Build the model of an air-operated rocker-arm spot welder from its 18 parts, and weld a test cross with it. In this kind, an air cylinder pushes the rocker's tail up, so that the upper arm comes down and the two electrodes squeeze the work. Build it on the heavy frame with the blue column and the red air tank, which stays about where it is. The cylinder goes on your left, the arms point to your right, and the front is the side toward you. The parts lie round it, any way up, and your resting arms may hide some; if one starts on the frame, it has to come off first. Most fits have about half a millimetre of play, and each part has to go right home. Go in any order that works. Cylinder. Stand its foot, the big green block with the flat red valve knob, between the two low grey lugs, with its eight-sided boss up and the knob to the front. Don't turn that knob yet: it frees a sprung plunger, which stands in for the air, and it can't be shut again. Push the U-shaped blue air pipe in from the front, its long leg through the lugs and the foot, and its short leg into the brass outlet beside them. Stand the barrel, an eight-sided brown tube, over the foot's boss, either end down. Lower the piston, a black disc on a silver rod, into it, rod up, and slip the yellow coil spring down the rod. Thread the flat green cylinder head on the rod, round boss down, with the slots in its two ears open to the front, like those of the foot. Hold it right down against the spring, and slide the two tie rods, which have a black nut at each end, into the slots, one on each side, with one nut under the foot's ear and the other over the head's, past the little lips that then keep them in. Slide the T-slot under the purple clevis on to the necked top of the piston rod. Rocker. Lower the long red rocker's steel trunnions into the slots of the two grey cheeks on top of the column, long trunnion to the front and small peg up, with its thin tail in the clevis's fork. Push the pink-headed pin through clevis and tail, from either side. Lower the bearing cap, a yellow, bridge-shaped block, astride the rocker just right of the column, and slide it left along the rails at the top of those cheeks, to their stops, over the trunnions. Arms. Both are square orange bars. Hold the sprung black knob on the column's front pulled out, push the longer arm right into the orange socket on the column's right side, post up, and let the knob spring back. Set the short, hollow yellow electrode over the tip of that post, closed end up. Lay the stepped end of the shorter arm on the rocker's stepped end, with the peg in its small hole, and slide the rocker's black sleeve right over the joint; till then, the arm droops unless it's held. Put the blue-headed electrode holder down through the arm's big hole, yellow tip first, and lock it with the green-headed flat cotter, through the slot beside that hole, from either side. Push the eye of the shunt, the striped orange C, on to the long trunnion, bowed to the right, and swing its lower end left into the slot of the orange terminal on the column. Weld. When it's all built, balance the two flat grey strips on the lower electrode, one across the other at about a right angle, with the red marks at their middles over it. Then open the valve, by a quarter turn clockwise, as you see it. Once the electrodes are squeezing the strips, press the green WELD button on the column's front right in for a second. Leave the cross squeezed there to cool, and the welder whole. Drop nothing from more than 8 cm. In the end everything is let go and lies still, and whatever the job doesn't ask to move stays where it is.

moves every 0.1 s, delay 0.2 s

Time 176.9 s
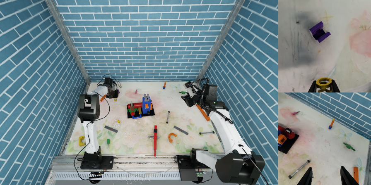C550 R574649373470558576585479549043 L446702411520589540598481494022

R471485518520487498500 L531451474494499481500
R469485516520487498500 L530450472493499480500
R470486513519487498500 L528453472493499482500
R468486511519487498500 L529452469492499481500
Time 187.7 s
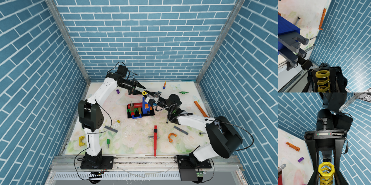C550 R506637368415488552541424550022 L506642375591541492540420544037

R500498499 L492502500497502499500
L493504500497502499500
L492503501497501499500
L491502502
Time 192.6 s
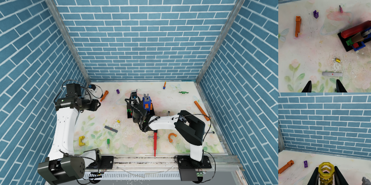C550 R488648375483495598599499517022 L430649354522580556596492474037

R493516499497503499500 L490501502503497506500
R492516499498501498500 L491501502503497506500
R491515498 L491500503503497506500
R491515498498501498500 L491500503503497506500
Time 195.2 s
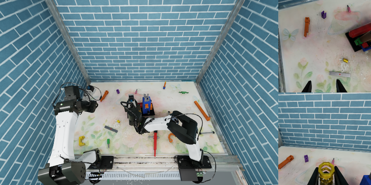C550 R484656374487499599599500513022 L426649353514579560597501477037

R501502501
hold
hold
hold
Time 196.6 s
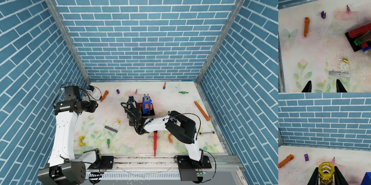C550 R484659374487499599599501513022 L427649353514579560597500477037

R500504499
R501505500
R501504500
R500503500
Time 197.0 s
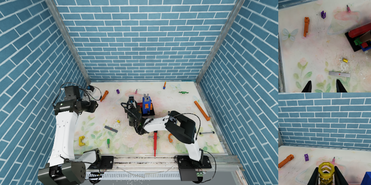C550 R484659374487499599599501513022 L427649353514579560597500477037

hold
hold
hold
R501501501
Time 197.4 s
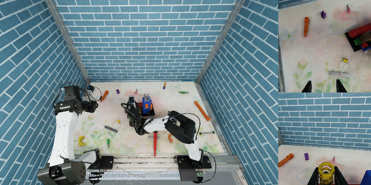C550 R484660374487499599599501513022 L427649353514579560597500477037

R502501502
R501503501
R500505501
R501506501
R501507501
R501507501
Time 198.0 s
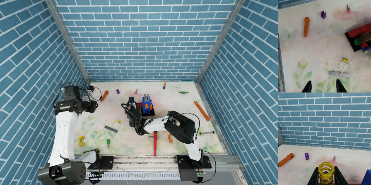C550 R484661374486499599599500514022 L427649353514579560597500477037

R501507501
R501506501
R501506501
R501506501
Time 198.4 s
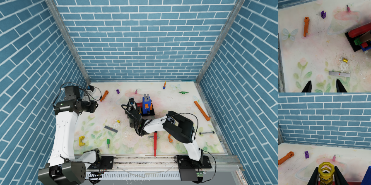C550 R484663374486500599599500514022 L427649353514579560597500477037

R501506501
R502507501
R501507501
R501506501
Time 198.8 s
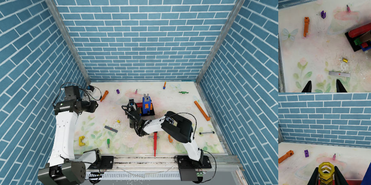C550 R484666374486500599599500514022 L427649353514579560597500477037

R501507502
R502507502
R502506502
R502507502
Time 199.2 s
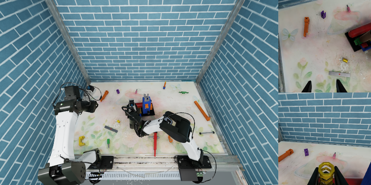C550 R484669374486499599599500514022 L427649353514579560597500477037

R501507501
R501506501
R502507501
R502507501
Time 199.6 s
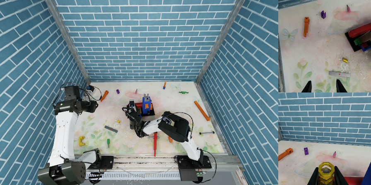C550 R484671374486500599599500514022 L427649353514579560597500477037

R501507501
R501507502
R501508502
R502506502
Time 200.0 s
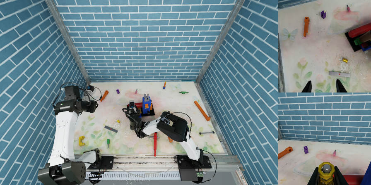C550 R484673374486499599599500514022 L427649353514579560597500477037

R502506502
R502505501
R501504501
R501504501
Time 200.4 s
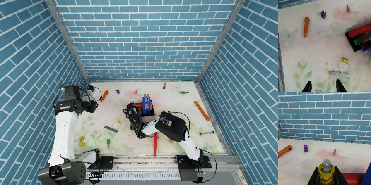C550 R484676374486499599599500514022 L427649353514579560597500477037

R502502501
R502502501
R501502501
R501502502
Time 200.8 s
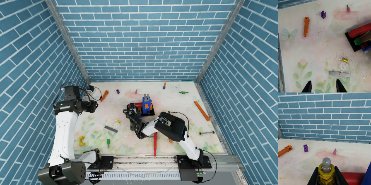C550 R484676374486499599599501514022 L427649353514579560597500477037

R501502502
R501502502
R501502501
R501502501
R501502501
R501502501
hold
R501502501
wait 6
R500501501500501499532
R500501501500501499532
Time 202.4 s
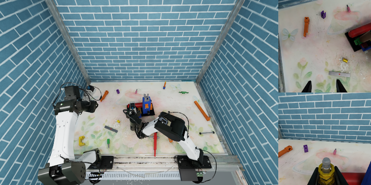C550 R484676374486499599599501514022 L427649353514579560597500477037

R500500500500500499520
R498494498
R498491498
R498491498
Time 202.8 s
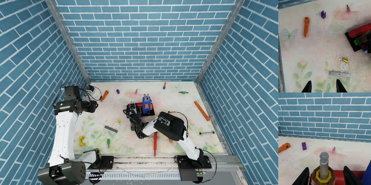C550 R485679375486500599599499514053 L427649353514579560597500477037

R498490495
R497489491501499503500
R499488491501499503500
R500488489501499503500
R502486484
R504485481
R504484480501500503500
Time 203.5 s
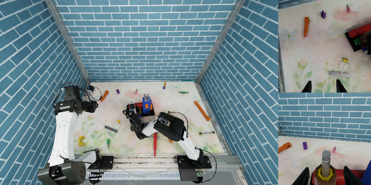C550 R484679374486501599599499514053 L427649353514579560597500477037

R504485485501500503500
R504486487501501503500
R505488489501501503500
R504488487501501503500
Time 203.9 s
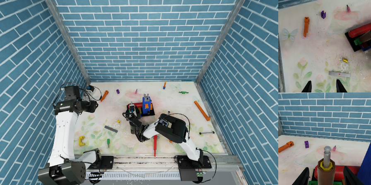C550 R485677369485501599599498515053 L427649353514579560597500477037

R504488487501500503500
R504487487502500504500
R504487489502500504500
R504487492502501504500
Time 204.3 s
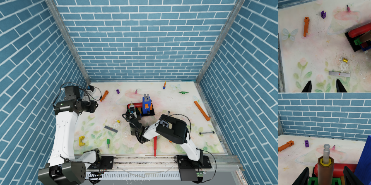C550 R485677366485501599599498515053 L427649353514579560597500477037

R503488494501501504500
R503487495501500504500
R503488496501500504500
R502489496501500503500
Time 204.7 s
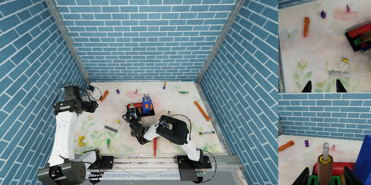C550 R485677365486501599599498514053 L427649353514579560597500477037

R501491496
R501495497
R501498499
hold
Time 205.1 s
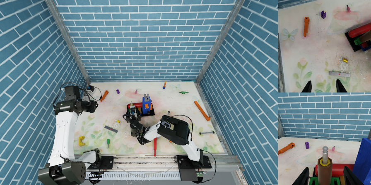C550 R486674364486500599599500514053 L427649353514579560597500477037

hold
hold
R500500500497499497540
R499499500494498494540
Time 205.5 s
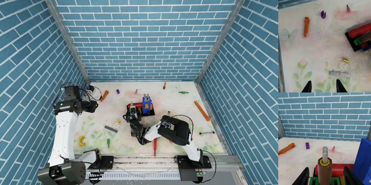C550 R486674364486499599599501514053 L427649353514579560597500477037

R505485499491498492522
R510473498489498491500
R517464495488497492500
R520463493488496492500
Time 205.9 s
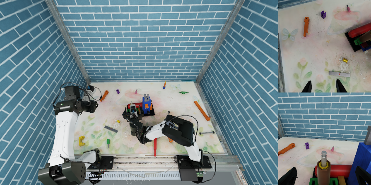C550 R487668363486503599599500514094 L427649353514579560597500477037

R523472499488496491500
R525481506488496490500
R524494521489497490500
R523500530490498491500
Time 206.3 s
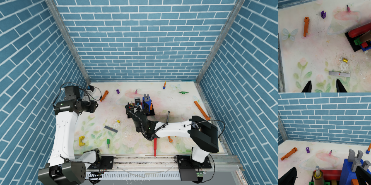C550 R494650361483510598599502517094 L427649353514579560597500477037

R518504532491498492500
R519504530491498493500
R521500529492498495500
R522497527493498497500
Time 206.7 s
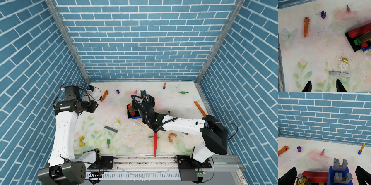C550 R504648370486518597599497515094 L427649353514579560597500477037

R525495526493499498500
R527495525492499498500
R526495523492499498500
R529495521492499499500
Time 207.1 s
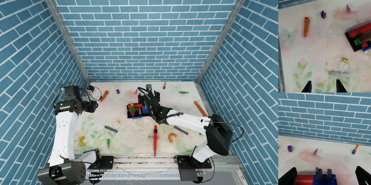C550 R514647379489525596599495513094 L427649353514579560597500477037

R530495519491499499500
R530496517491499499500
R531492517492499500500
R532491515493499501500
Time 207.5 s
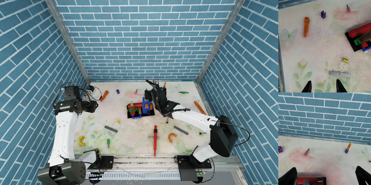C550 R527646387493532594599495509094 L427649353514579560597500477037

R532490514494499501500
R529496520497499501500
R524502526499499500500
R517506527
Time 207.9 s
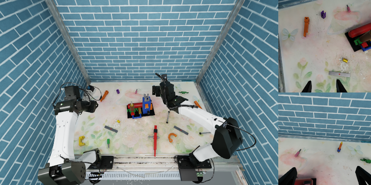C550 R538644392495536593600498506094 L427649353514579560597500477037

R514514528499498499500
R514522530498497499500
R515525530498498499500
R518528528497498499500
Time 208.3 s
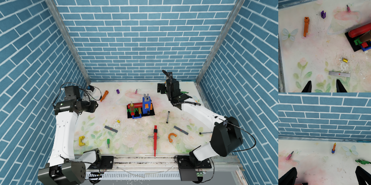C550 R547646398498538592600498503094 L427649353514579560597500477037

R519531526497498499500
R520532524497498499500
R523535523496498498500
R524537521496497499500
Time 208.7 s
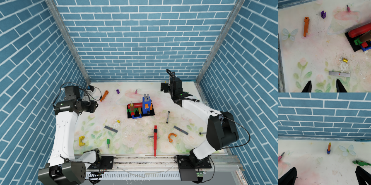C550 R555653405500540591600498501094 L427649353514579560597500477037

R523535520496497499500
R525536518496497499500
R525536517496497499500
R525536515496498500500
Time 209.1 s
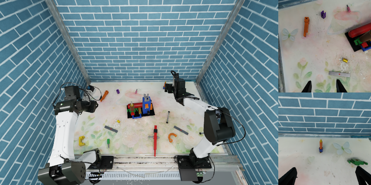C550 R565662410502544590600497499094 L427649353514579560597500477037

R527536513496498500500
R527537512496498500500
R528536511496497500500
R529537509496497501500
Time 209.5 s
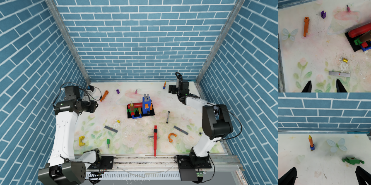C550 R575671414504548588600497497094 L427649353514579560597500477037

R529538507496497501500
R528537506497497501500
R528537504497498501500
R528536502497498502500
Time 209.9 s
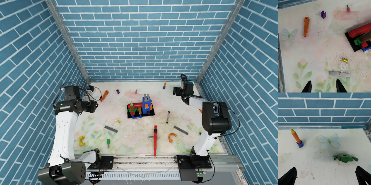C550 R586680415505551586600498496094 L427649353514579560597500477037

R527534501497498502500
R519528502498497501500
R514527503497498501500
R509526503497498501500
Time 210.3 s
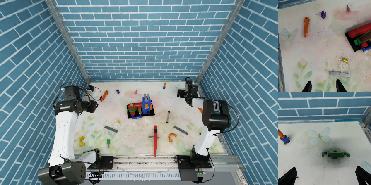C550 R597688415506553584600499493094 L427649353514579560597500477037

R509526503496499502500
R511523504497500501500
R510520504
R508516505498499501500
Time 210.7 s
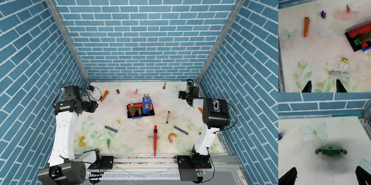C550 R600693415507556583600499492094 L427649353514579560597500477037

R507515506
R507514506498499501500
R507514507
R506512507
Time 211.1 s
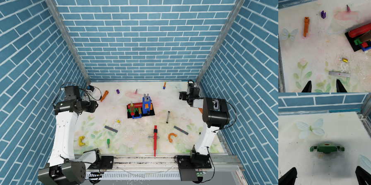C550 R603697414508558581600500490094 L427649353514579560597500477037

R505509507
R503507507
R502506507
R502506507
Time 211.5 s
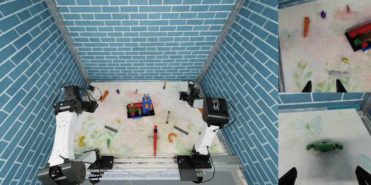C550 R604699414508559581599500490094 L427649353514579560597500477037

R502506507
R501505506
R500503503
R499500502
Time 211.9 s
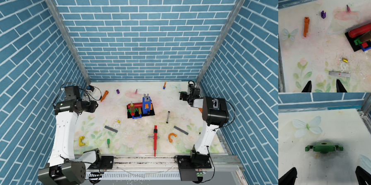C550 R605700415507559581600500491094 L427649353514579560597500477037

hold
hold
hold
hold
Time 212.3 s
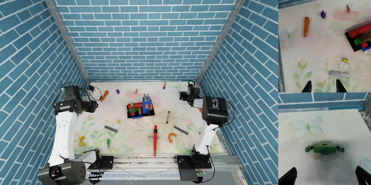C550 R604700416506558581600500492094 L427649353514579560597500477037

hold
R499505508
R498510516
R498514522
R497514521500500500500
R498509514
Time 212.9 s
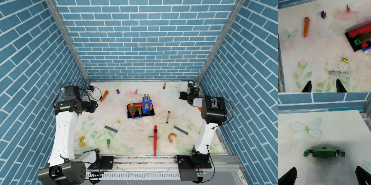C550 R605702419506558581600500492094 L427649353514579560597500477037

R498506512
R497505511
R497505511
R496505507
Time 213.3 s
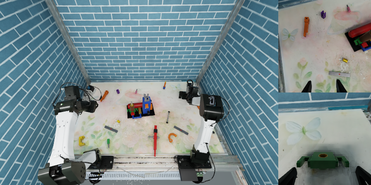C550 R606706424506558581600500492094 L427649353514579560597500477037

R496505505
R497504506
R497505507
R497505505
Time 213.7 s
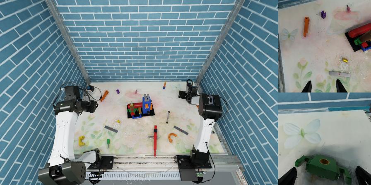C550 R606707427506558581600500492094 L427649353514579560597500477037

R496505504
R496504505
R496503504
R496503502
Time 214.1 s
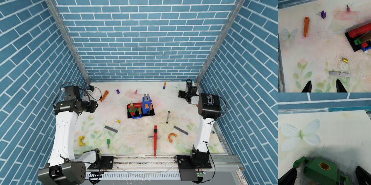C550 R606708429506558582600500492094 L427649353514579560597500477037

R496503499
R496503499
R496503499
R496503499
R497503499
R498502499
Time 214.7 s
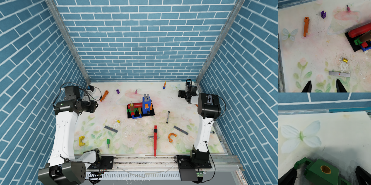C550 R606708430506557582600500493094 L427649353514579560597500477037

R501502499
R501502499
R501502499
hold
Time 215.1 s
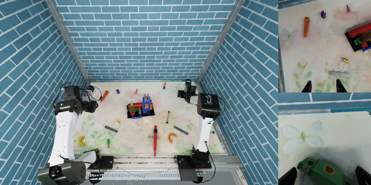C550 R605709430506557582600500493094 L427649353514579560597500477037

hold
R500501499499500501460
R500501499499500500460
R500501499499500500460
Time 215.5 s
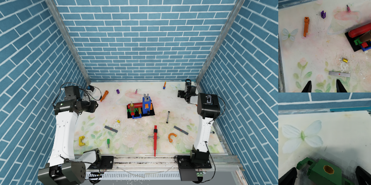C550 R605709430506557582600500492085 L427649353514579560597500477037

R500500499499500500460
R500500500500499500460
R500500500500499500460
R500500500500499500460
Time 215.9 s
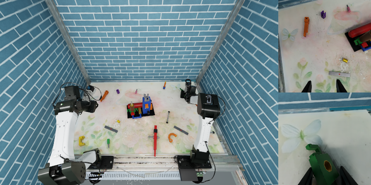C550 R605709430507558581600500492041 L427649353514579560597500477037

R499500500500499500460
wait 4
R499500500500500500540
R499500500500500500540
R499500500500500500540
R500499500500500500517
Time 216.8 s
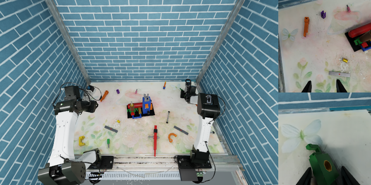C550 R605709430507558581600500492062 L427649353514579560597500477037

R500499500500500500512
R500499500500500500505
hold
hold
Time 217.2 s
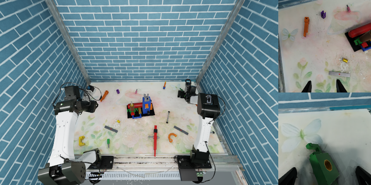C550 R605709429507558581600501492094 L427649353514579560597500477037

hold
R501494493
R502489485
R500484477
R498476474
R499471475
R500469477503500499500
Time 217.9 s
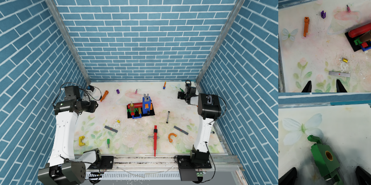C550 R604709424506561579600501492094 L427649353514579560597500477037

R501477483
R502485489
R503491494
R503494494
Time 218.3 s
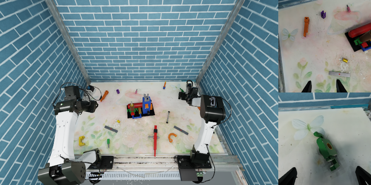C550 R603703420506559581600501492094 L427649353514579560597500477037

R503493495
R503493496
R502492499
R501495500
